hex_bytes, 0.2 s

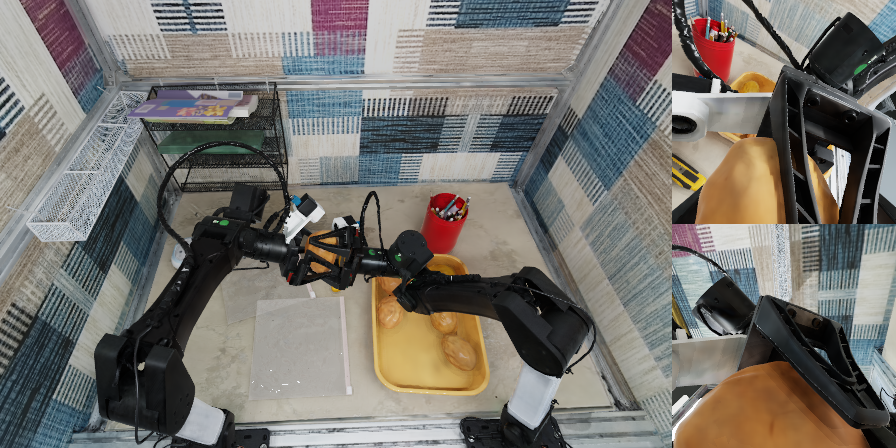R -43 603 419, -98 -18 1, -18 98 -10, 79. L -21 610 417, 91 41 5, 24 -42 -87, 94. Camera 885, 0 77 64, 100 0 0

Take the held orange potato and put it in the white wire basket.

8008078008008008009898017FE8088098067FA000
